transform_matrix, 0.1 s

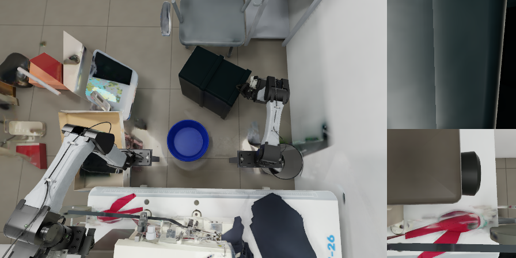R 272 -361 1032, 48 -2 -88, -2 -100 2, 92. L -471 285 424, -52 -55 -65, 33 57 -75, 29. Camera 18 -6 1705, -16 0 -99, -2 100 0
right matrix: 0.878 -0.020 0.478 0.272 -0.010 -1.000 -0.023 -0.361 0.479 0.016 -0.878 1.032; gripper: 0.092
left matrix: -0.788 0.331 -0.519 -0.471 0.605 0.575 -0.551 0.285 0.116 -0.748 -0.653 0.424; gripper: 0.029

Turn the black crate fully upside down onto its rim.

right matrix: 0.878 -0.020 0.479 0.272 -0.010 -1.000 -0.023 -0.361 0.479 0.016 -0.878 1.033
left matrix: -0.779 0.360 -0.513 -0.463 0.614 0.604 -0.509 0.290 0.126 -0.711 -0.692 0.411; gripper: 0.023
